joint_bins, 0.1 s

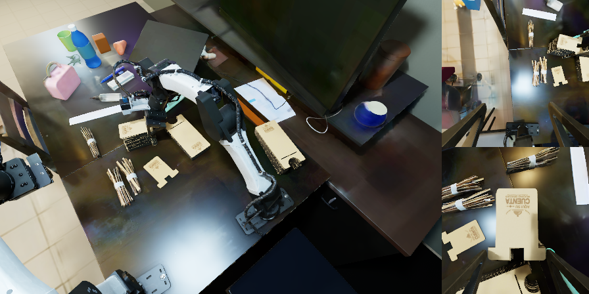R joints 14 133 120 -63 -27 -60, 474 -31 97, 10 50 -86, 98 -22 -1, 94. L joints 14 77 98 -84 6 10, 273 278 303, 47 0 -89, 3 -100 2, 94. Camera -111 23 767, 45 -29 -85, -53 -85 1

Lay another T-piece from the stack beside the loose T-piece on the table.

128 128 129 128 128 128 255 128 128 128 128 128 128 255
